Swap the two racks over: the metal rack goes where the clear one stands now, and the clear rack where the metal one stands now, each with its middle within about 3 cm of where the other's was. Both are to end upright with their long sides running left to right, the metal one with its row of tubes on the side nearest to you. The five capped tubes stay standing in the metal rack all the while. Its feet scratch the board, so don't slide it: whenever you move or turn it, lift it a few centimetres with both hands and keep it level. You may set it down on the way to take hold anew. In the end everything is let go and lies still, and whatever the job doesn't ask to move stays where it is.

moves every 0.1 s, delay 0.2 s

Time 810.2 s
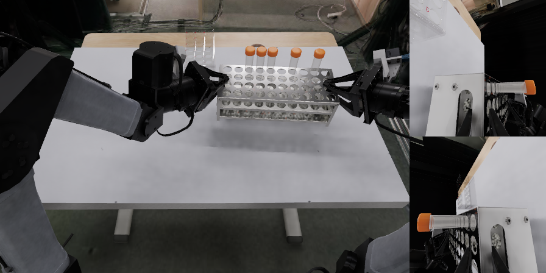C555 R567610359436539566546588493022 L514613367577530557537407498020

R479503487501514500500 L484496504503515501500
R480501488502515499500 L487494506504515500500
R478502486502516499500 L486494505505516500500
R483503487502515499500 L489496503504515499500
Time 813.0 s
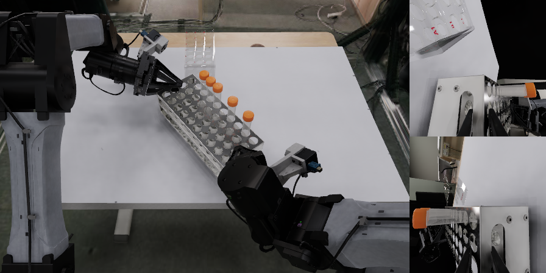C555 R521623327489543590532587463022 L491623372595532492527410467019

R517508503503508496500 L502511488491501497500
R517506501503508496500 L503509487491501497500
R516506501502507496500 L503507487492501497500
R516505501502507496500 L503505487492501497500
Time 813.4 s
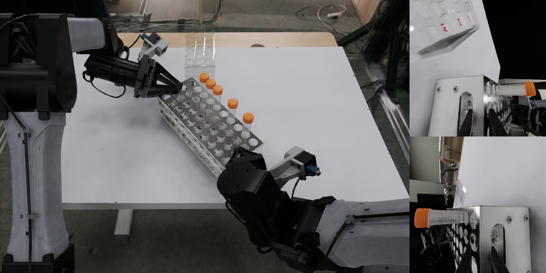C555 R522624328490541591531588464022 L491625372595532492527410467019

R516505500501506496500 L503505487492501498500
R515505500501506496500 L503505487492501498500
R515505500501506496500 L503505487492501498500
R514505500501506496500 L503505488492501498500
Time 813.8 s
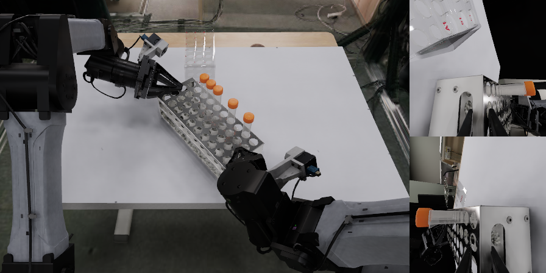C555 R522624328491540591530588464022 L491626372595531492527410467019

R512505500500505496500 L502505489493501499500
R510505500500504496500 L502505489493501500500
R509505500500503497500 L502505490493501501500
R507505499499502497500 L501505491493501501500
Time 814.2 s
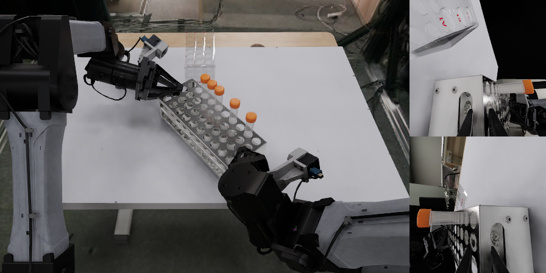C555 R524624328494539592530588464022 L491626371596528492524409467020

R506505499499501497500 L501505492493501502500
R504505499498501497500 L501505492494501502500
R503505499498500498500 L501505493494500502500
R502505499 L501505494495500502500
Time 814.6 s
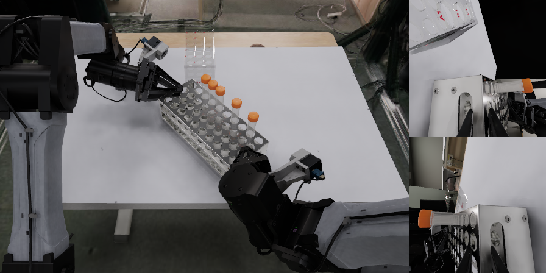C555 R525624328496538592530589465021 L491626371596527491523408469019

R502505499 L501505495495500503500
R501505499 L501505495496501504500
R500505499 L500505496497501504500
R500505499 L500505496497501504500
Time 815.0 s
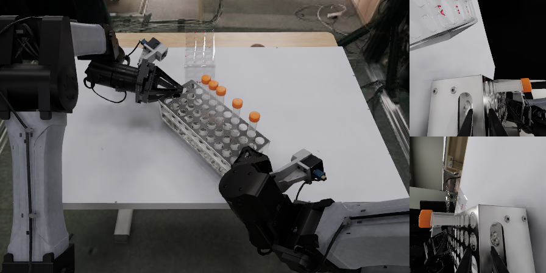C555 R526624328497538593530589465021 L491626370596525491522407470019

R496498500500498501514 L496499501498499502514
R491492501501497503506 L492493507500497500506
R492491500502498503500 L491492510502496499500
R492489499503499503500 L489492513504496499500
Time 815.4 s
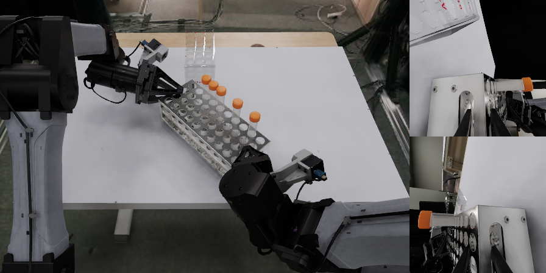C555 R526625328498538592531588464029 L491626369596526490523407472026

R499488496505504503505 L484491515505495498506
R505488495507508502505 L478491518506493498506
R515488495507512500506 L471491521508492498506
R524490497507516499500 L467491523509491498500
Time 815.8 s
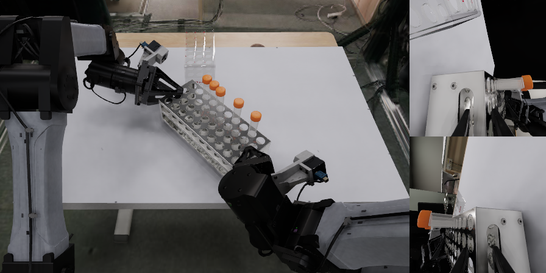C555 R527625328501538593532588464031 L491626369596526490523406474029

R527487492506509500500 L466487525509490499500
R526483487505500502500 L467483528508488499500
R522484492499491503506 L471484521508483500507
R516491500492484499506 L475484512508478500507
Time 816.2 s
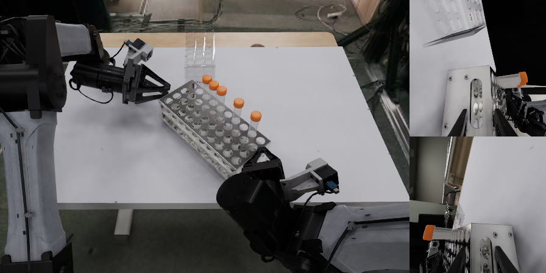C555 R535623326512533594530589465035 L482626372596526497525407475033

R507501505488480495508 L479478510510478501509
R496510502487474493505 L481469525517479502506
R487513500488471494500 L480469532519481502500
R485509500490471497500 L480473529517482501500
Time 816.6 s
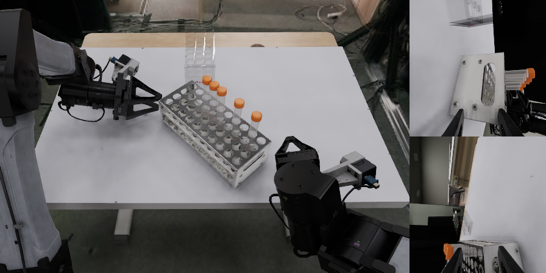C555 R546617327508534594526590466043 L478629366595529511530405487043

R483504500493471499505 L480474526515482501505
R482499501497470501505 L480472523515483501505
R481494502500469503500 L480468523516483502500
R480490503502469504500 L480465523517483502500
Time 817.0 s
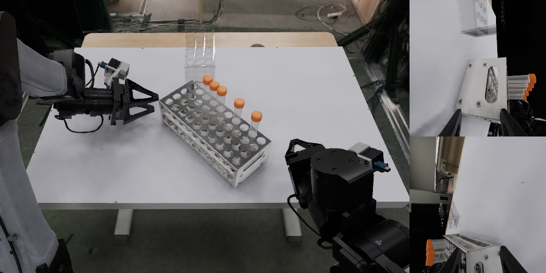C555 R550622328496545589535584459047 L476631365592531525534406492047

R479488503506468504505 L480466522517483502506
R478485504508468505505 L480466521517483502506
R479479507513469505500 L479466521517483502500
R480475509516470505500 L479465520516483502500
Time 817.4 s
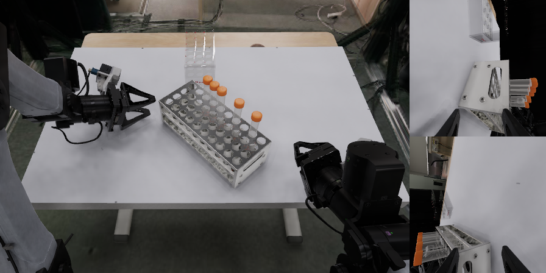C555 R552625328481551584539582458052 L473631364587533537537407496052

R484471512520468505505 L477464517517479503505
R489469514523467505505 L476464513517475504505
R489466519523464504506 L479464510517472504505
R486459524524461502500 L483462511518470504500
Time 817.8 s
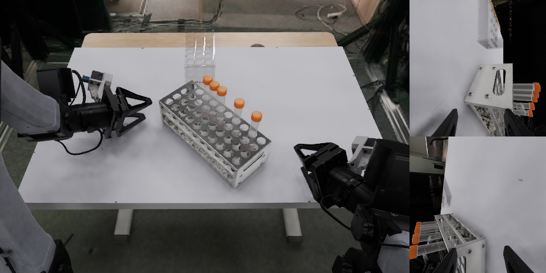C555 R553629328463551578539584463056 L471632361579536549540409503057

R482456530525460499500 L491460511519470504500
R478461529523461499500 L497458510519469503500
R471474525517463501500 L500457510520468502500
R466482522512464503500 L501456510520466501500
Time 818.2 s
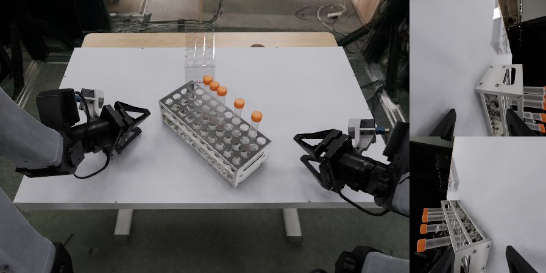C555 R553626335440544567542588479060 L470634354563543565546412514060

R463484521510465504500 L501456508520464500500
R465484522508466504500 L500457506519463499500
R466484521507467505500 L498458505519461497500
R466485520506468506500 L497458504518460496500
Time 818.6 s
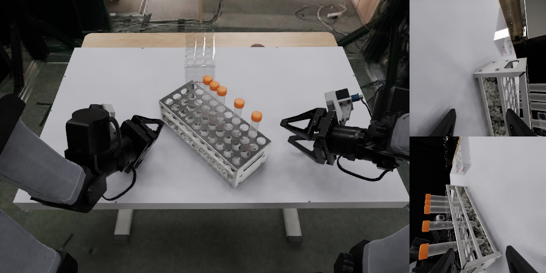C555 R546626343422542546546589497060 L477635347543546577551417521060

R466487515504470507500 L498460503518460493500
R467487511503473508500 L498462503517462491500
R472486505502478509500 L494465506515466489500
R475486501501481509500 L496470511514473487500
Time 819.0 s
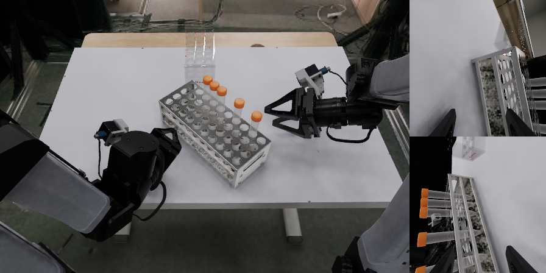C555 R539626353412542522546588513060 L484634341520544588554420528060

R477486499500484509500 L499474513512479486500
R477487500500486509500 L504478512511484485500
R479487500500488508500 L508475512511488484500
R482487500500491508500 L509474513511491484500
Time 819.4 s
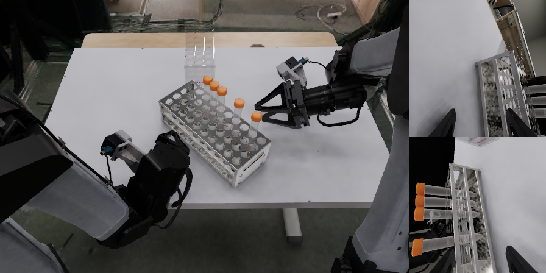C555 R534627356409541504541589520060 L484633339503540592549420534060

R484488499500492507500 L506474513510492485500
R484490497499493506500 L505474514510493486500
R483492497499493506500 L506473514510494487500
R483494497499493505500 L506473514510495487500
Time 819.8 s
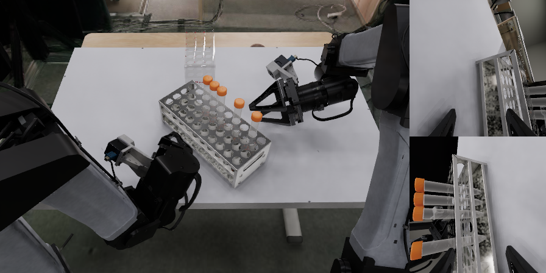C555 R531627356408539495537590524060 L485634339499539592546418535060

R486493499499495505500 L506474514509495487500
R489492500499497505500 L506474514509495487500
R491490501500499505500 L506475512509496488500
R492490502500499505500 L504479509508497491500
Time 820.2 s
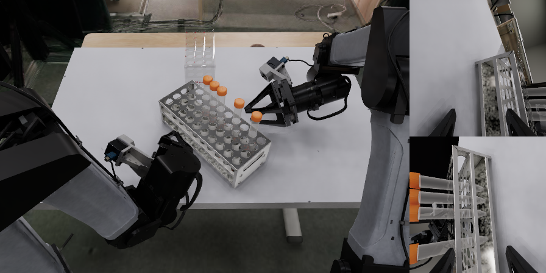C555 R529628354408538489535590525060 L485633339499538593544417534060

R492491503500500504500 L502485506506498493500
R492491503500500504500 L501489504504499495500
R492492502500500504500 L501492503502500497500
R494492502500501504500 L500496502
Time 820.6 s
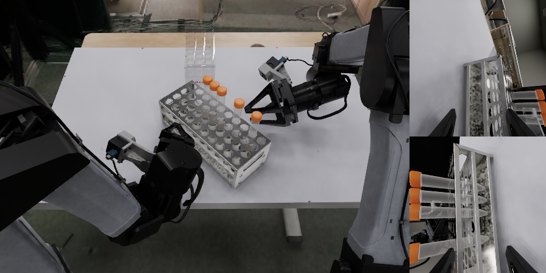C555 R529628354408538488534591525060 L487629341499532595537412531060

R496494503500501503500
R498497502 L501502499
R499498501 L501503499
R500500500 L501503499
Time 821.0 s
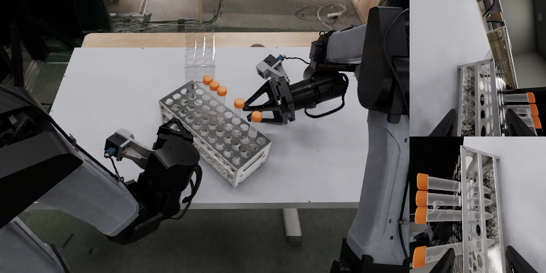C555 R527626354407536488532591525060 L486627342499530595534410529060

L501503499
L501503499
L501503499
L501503499
L501503499
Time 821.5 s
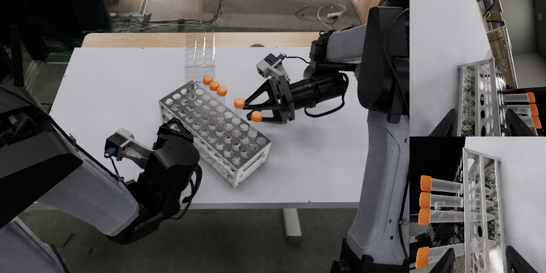C555 R527625355407535488531592525060 L487627342499530595534410529060

L500502499
L500502499
hold
hold
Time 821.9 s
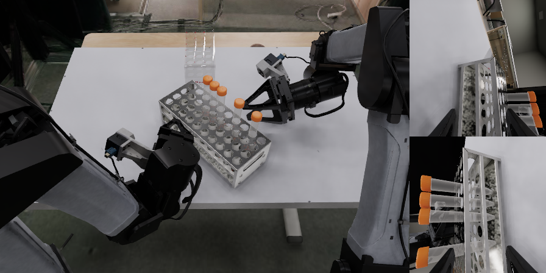C555 R527625355407535488531592525060 L487627342499531595534411529060

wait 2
R496502498500498499500 L511501499499505497500
R491504496500497498500 L521502498498511495500
R487505494499495498500 L527501497498514493500
R486506493499494497500 L528499497498514492500
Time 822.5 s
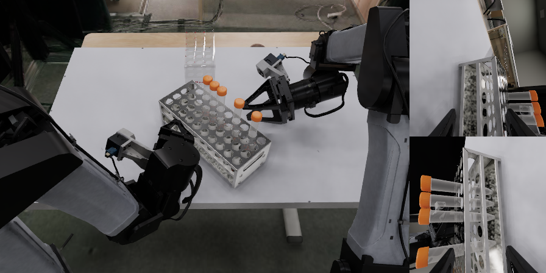C555 R527626355407535488531592525060 L488628342501532595535411529060

R488506494499495497500 L529497496499514491500
R491505495499496497500 L528496496499514491500
R494503497499498497500 L523495497500511492500
R494503498499498498500 L520495499499511492500
